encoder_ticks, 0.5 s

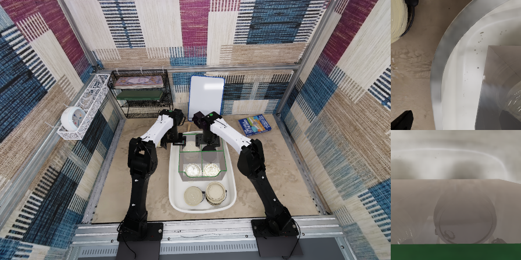R joints 37 139 137 -82 3 38, 402 -22 99, 9 1 -100, -2 -100 -1, 80. L joints -20 129 118 -82 -2 -20, 403 165 99, -5 4 -100, -1 -100 -4, 92. Camera -138 43 891, 64 0 -77, -3 -100 -2
2465,3633,3608,1111,2087,2479,80,1823,3513,3394,1119,2030,1824,92

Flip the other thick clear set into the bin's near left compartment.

2461,3628,3598,1126,2071,2476,80,1828,3506,3385,1130,2051,1830,92
